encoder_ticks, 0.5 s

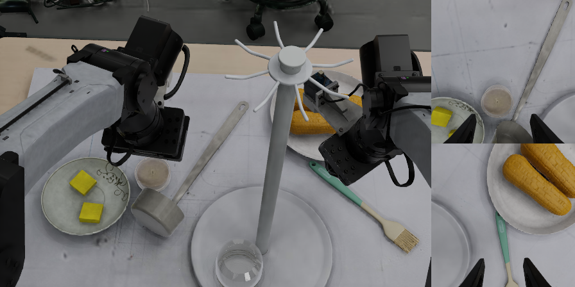R joints 4 100 71 -45 -6 -34, 379 -188 85, 28 13 -95, 61 -79 7, 45. L joints -21 107 82 -49 -1 -13, 386 89 88, 25 -7 -96, -14 -99 4, 63. Camera -74 -21 818, 54 3 -84, 5 -100 0
2089,3184,2859,1541,1976,1661,45,1813,3271,2981,1487,2033,1899,63

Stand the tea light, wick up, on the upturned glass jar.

2078,3267,2945,1466,1941,1584,36,1813,3287,2979,1470,2009,1884,63
